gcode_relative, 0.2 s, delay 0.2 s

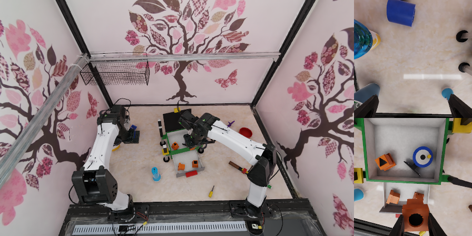R 277 -27 194, 21 9 -97, 30 -95 -2, 33. L 301 315 195, 20 1 -98, 1 -100 -1, 94. Camera -125 60 888, 64 -1 -77, -3 -100 -1

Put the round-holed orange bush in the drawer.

T1 G91 G1 X-7.8 Y10.3 Z-18.6 A-0.2 B0.2 C-0.4 S0.0
